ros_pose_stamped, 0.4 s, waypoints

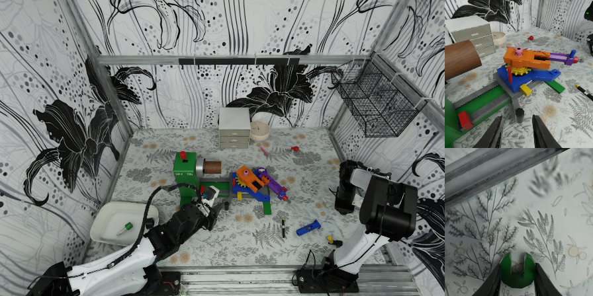R 258 -459 17, -11 -27 -96, -90 43 -2, 37. L 221 76 168, 72 -60 -36, -64 -77 0, 31. Camera -125 60 884, 64 -1 -77, -1 -100 0
right_pose: {position: {x: 0.2579, y: -0.4594, z: 0.0165}, orientation: {x: 0.527, y: -0.837, z: 0.088, w: 0.121}}
right_gripper: {position: 0.0370}
left_pose: {position: {x: 0.2215, y: 0.0757, z: 0.1681}, orientation: {x: 0.777, y: -0.279, z: 0.531, w: 0.193}}
left_gripper: {position: 0.0310}

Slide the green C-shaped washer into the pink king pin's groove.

right_pose: {position: {x: 0.2603, y: -0.4602, z: 0.0269}, orientation: {x: 0.525, y: -0.838, z: 0.096, w: 0.116}}
right_gripper: {position: 0.0225}
left_pose: {position: {x: 0.2220, y: 0.0764, z: 0.1681}, orientation: {x: 0.775, y: -0.280, z: 0.532, w: 0.194}}
left_gripper: {position: 0.0299}
